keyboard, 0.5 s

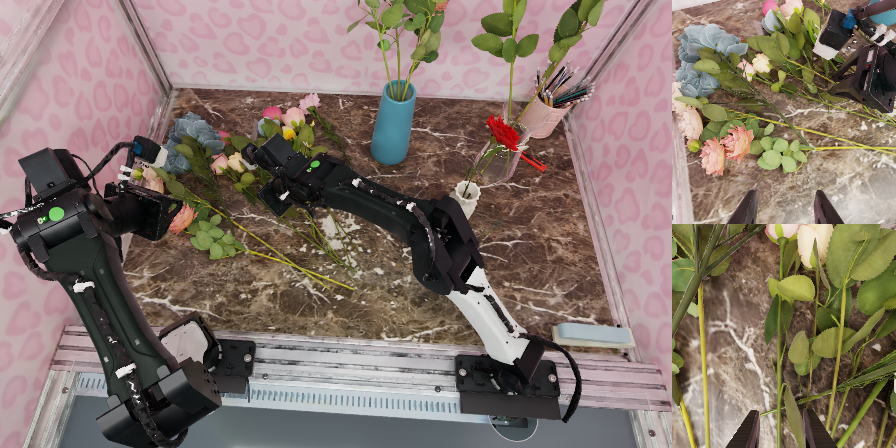R -141 770 469, -44 82 37, 64 0 77, 28. L -290 599 349, 25 74 63, 93 0 -37, 36. Camera 871, 0 89 46, 100 0 0

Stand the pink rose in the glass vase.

R> a4 f13 w3 x1
